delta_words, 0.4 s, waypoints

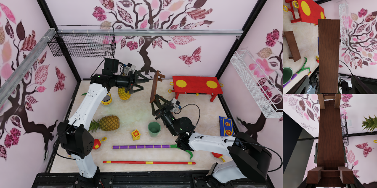R 70 566 430, -53 -31 79, -34 93 13, 48. L 14 533 502, 94 32 15, 34 -93 -12, 73. Camera 880, 0 77 63, 100 0 0

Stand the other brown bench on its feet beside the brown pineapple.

R right 0 tipaway 0 close 11 L right 30 down 13 away 3 cw 1 tipright 1 open 1
